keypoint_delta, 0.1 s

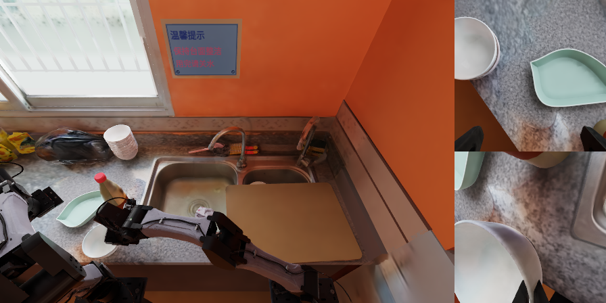R -383 742 276, -57 81 11, 82 56 12, 5. L -607 626 314, -39 87 31, 60 -2 80, 90. Camera 818, 0 73 68, 100 0 0

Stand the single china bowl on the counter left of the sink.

R493520501508503518500497516 L500500500502500504497500497
